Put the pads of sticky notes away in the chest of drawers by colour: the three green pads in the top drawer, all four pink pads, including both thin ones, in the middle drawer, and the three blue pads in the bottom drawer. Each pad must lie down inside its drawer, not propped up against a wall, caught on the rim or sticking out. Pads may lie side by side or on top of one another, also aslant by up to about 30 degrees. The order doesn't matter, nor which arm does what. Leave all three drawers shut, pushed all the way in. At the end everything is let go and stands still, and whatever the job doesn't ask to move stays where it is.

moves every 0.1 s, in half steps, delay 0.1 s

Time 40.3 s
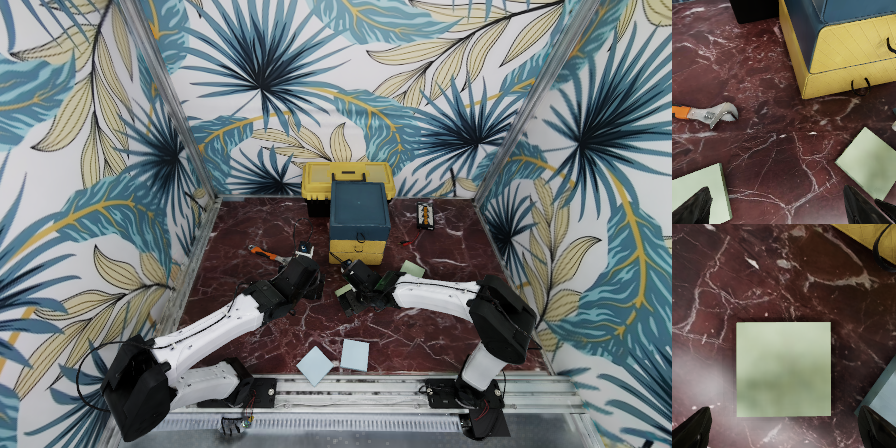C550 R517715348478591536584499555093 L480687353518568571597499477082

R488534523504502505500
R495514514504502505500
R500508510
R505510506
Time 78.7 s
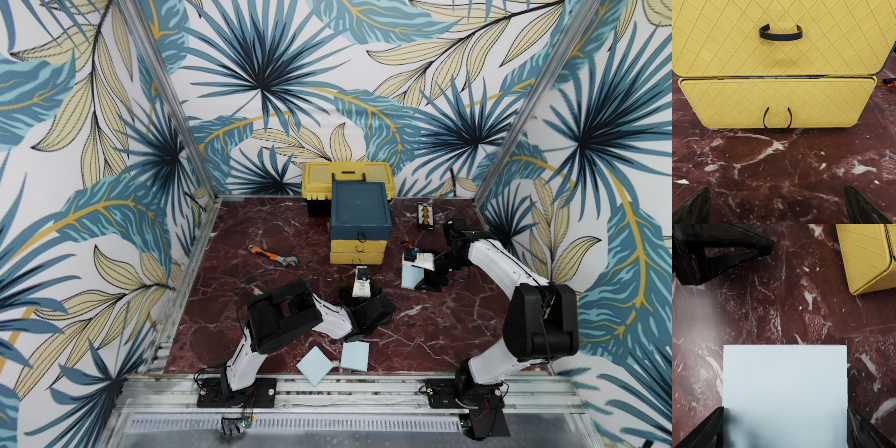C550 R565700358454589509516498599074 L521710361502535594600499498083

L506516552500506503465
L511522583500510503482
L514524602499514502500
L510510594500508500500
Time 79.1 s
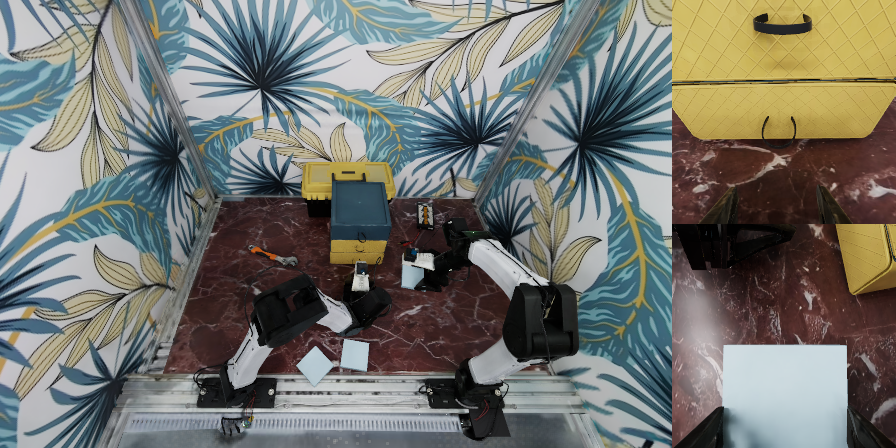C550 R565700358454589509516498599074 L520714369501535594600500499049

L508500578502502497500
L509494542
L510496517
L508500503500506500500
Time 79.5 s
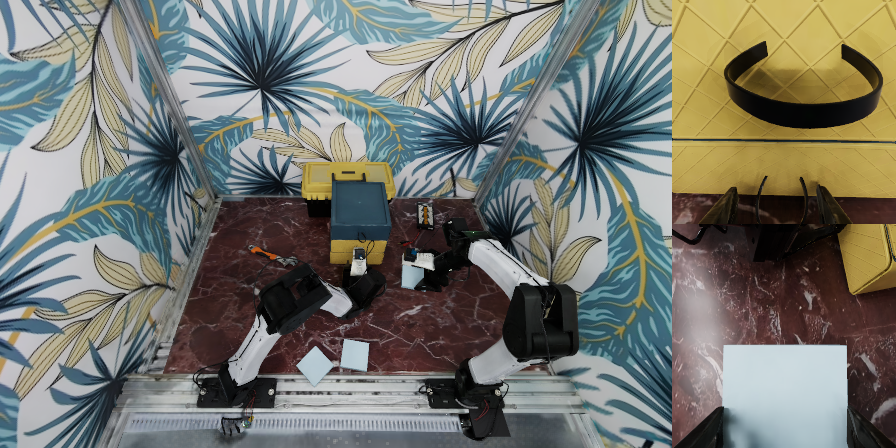C550 R565700358454589509516498599074 L520714381500534594600499501049

L507500500500506500500
L508502499500506500500
L507502500497506500500
L506502499
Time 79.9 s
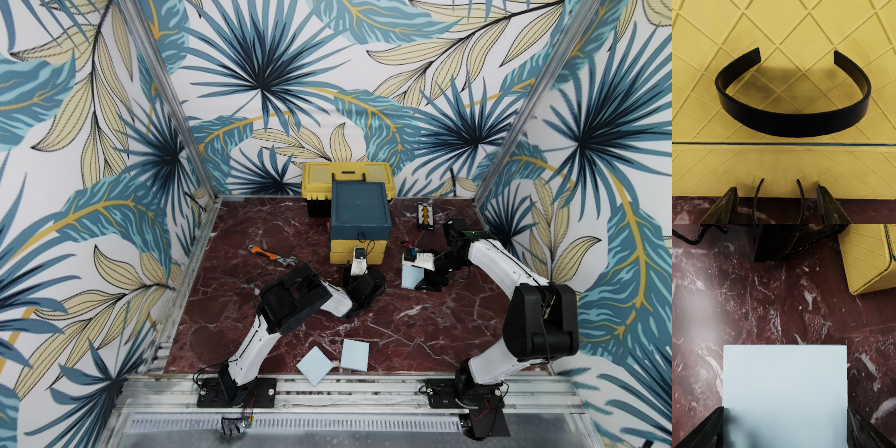C550 R565700358454589510516498599074 L520714381501534594600499500049

L503502500
hold
hold
hold
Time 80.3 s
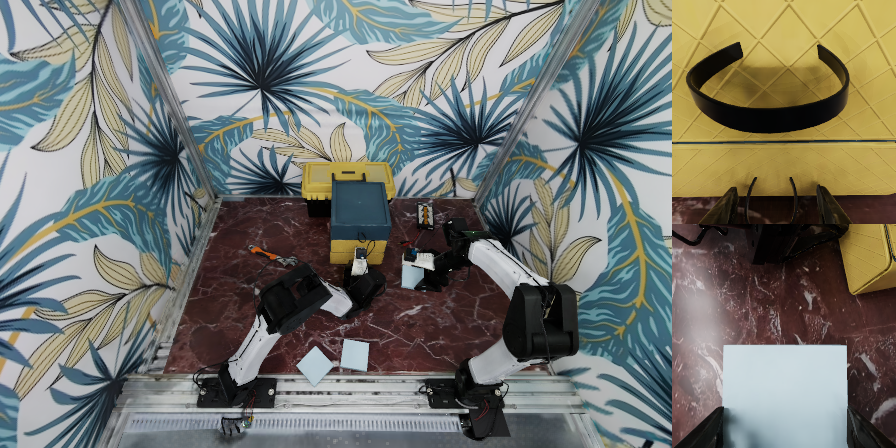C550 R565700358454589510516498599074 L521715381503535594600499498049

hold
hold
L496500499502500501472
L497498500500500500472
L498498499500500500484
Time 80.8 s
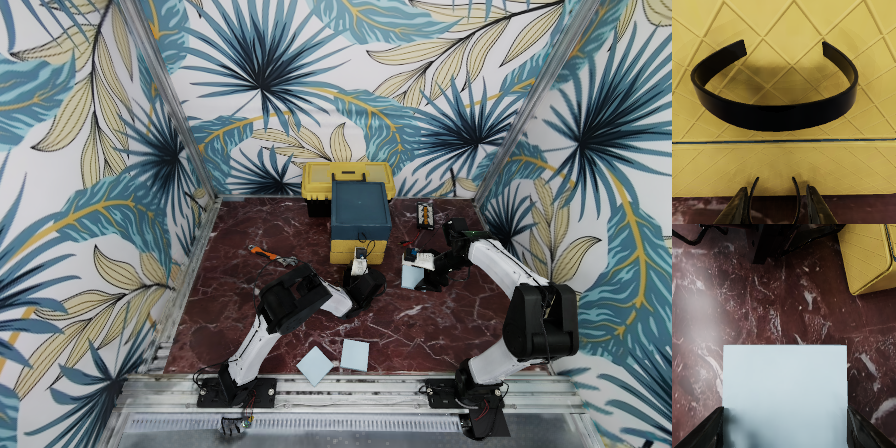C550 R565700358454589510516498599074 L521715381502535594600500498030

L502498497501500498491
L499498474501498498491
L494498451502496497491
L481498411504488495490
L474498379505484494490
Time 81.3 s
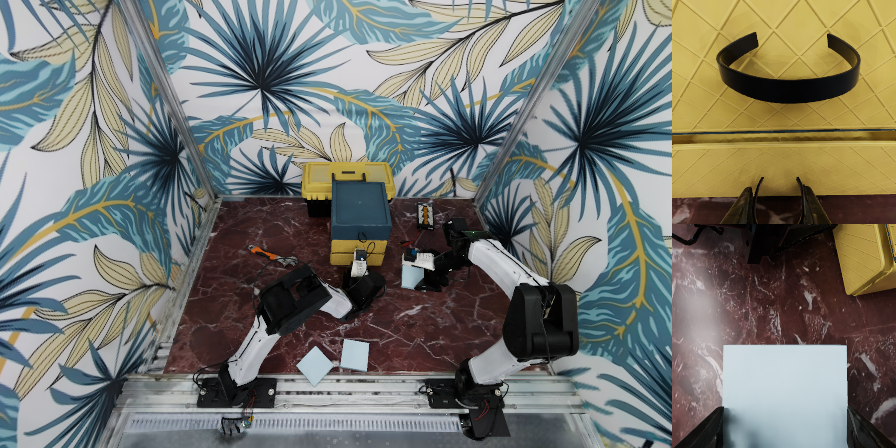C550 R565700358454589510516498599074 L520715378502535594600500498030

L472498365505484494490
L469500363505482494490
L470500369505484494490
L469500373505486494490
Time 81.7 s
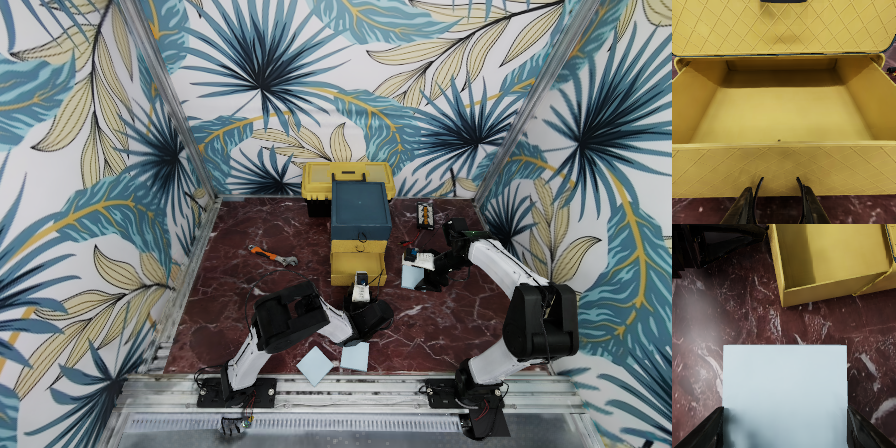C550 R565700358454589510516498599074 L521715357502534594600500498030

L481500397502494497490
L492502420498500499490
L492502454
L492502477
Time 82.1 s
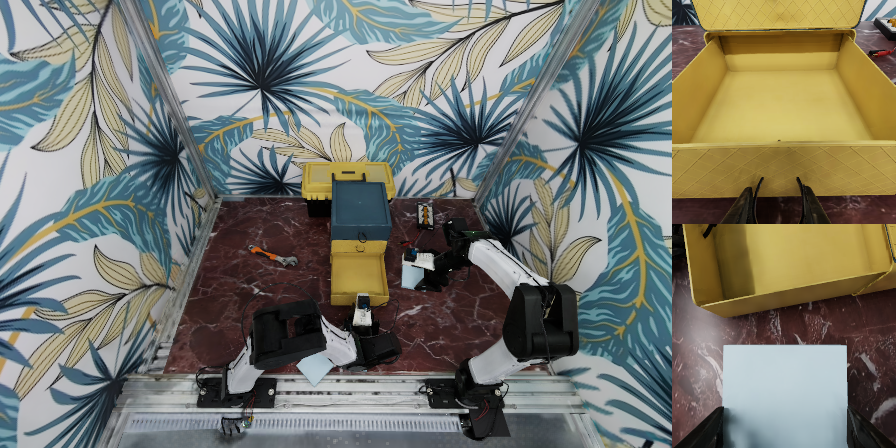C550 R566700358455589510516498599074 L521715341502534594600500498030

L493502490
L493500492
L495500494
L495500494
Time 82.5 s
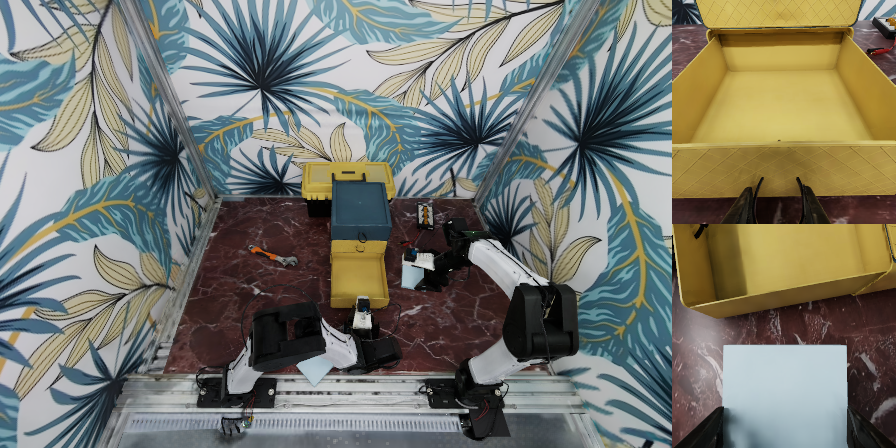C550 R566700358455589510516498599074 L521715340502534594600500498030

L495500496
L496500499
hold
hold
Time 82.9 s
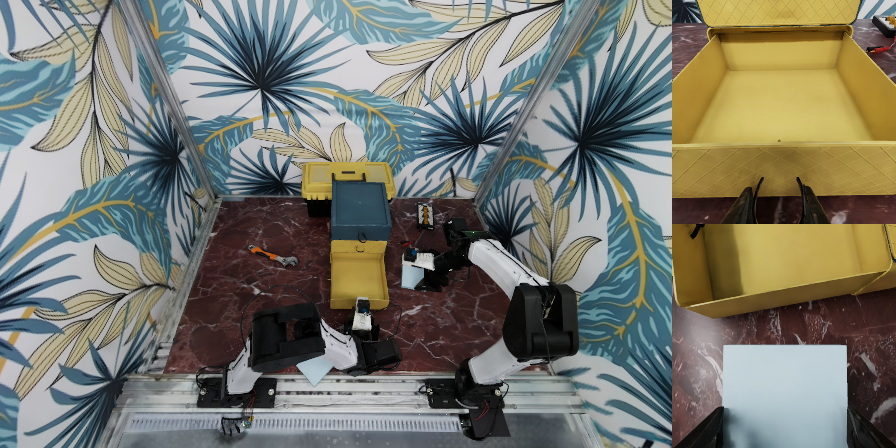C550 R566700358455589510516498599074 L520715339503534594600500497030

hold
hold
R474488501 L500500500501498498540
R450476503 L500500500501498498540
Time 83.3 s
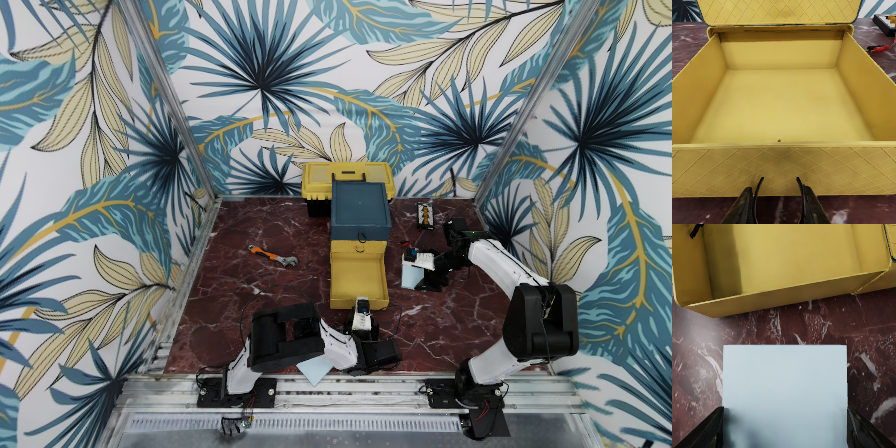C550 R566700358455589510516498599074 L520715339503535594600499498037

R395468515504496498490 L496496475502500501540
R348466525507492498490 L494494451500500503525
R335496525507488500490 L484494424487514511518
R345528528506490502490 L474492411474526515506
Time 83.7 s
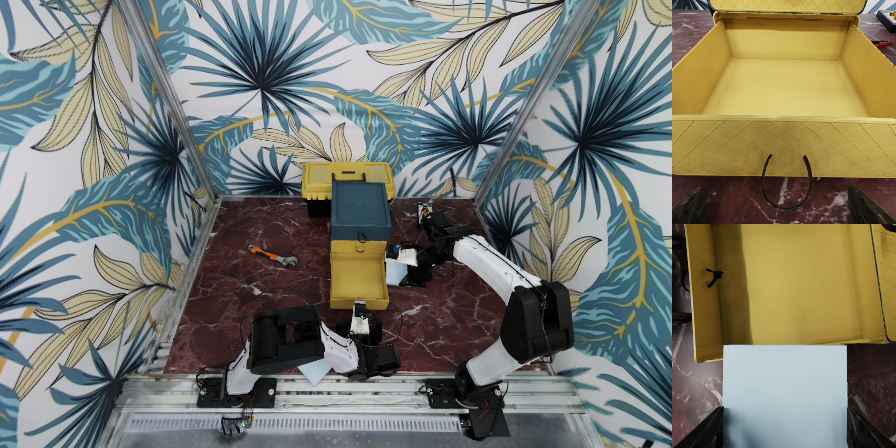C550 R548694359455589509507493600074 L519716334503538593600496498090

R394576526503494502490 L440484403456544522500
R424598529508498503490 L416482398446558530500
R447600525508502503490 L395486393442566535500
R457600515502504501490 L391490388440572538500
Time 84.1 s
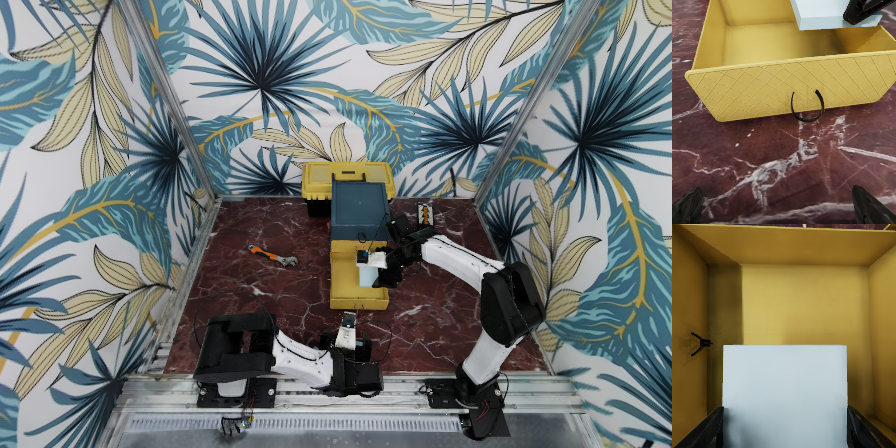C550 R531705361454589507500493600074 L509711319519556580598496479093

R458576504500500500490 L387504387444574543500
R461556496497498500490 L380514387447574548500
R474534495 L384522397456570547500
R484522495 L390522409463564547500
